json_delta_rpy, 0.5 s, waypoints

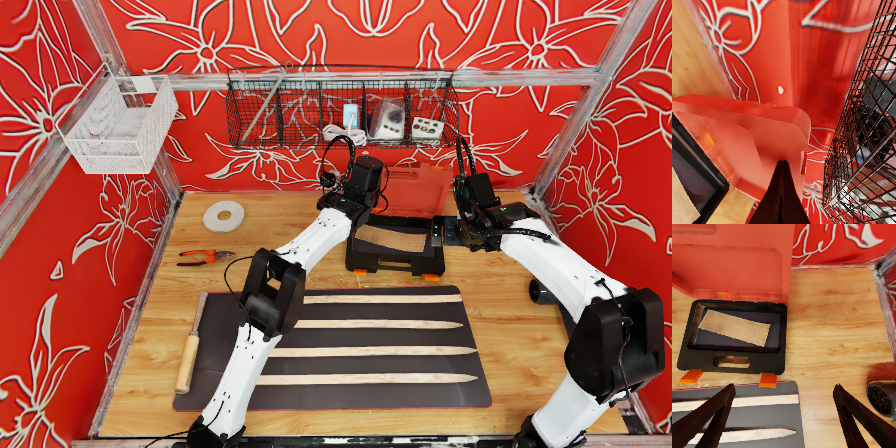R 429 -213 179, 56 -5 -83, -8 -100 0, 96. L 614 -18 203, 91 -21 -35, 34 -8 94, 0. Camera -124 69 875, 65 0 -76, -1 -100 -1

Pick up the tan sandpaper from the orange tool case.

{"right": {"position": {"x": 1.3, "y": 0.3, "z": 1.1}, "rotation": {"roll": 0.1, "pitch": -0.4, "yaw": 0.0}, "grip": 1.00}, "left": {"position": {"x": -17.2, "y": 1.1, "z": -17.5}, "rotation": {"roll": 0.9, "pitch": 3.3, "yaw": 1.2}}}
